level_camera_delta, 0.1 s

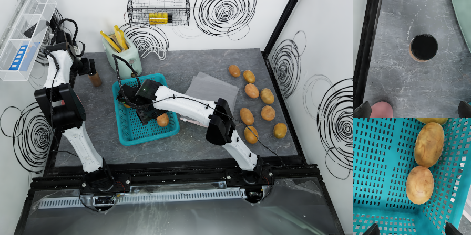R -90 752 446, 3 94 35, 86 -20 46, 73. L -431 733 655, -11 91 41, 97 0 26, 91. Camera 901, 1 87 49, 100 -1 0

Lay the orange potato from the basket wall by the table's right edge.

R499497497504502497501 L500500500500500500500
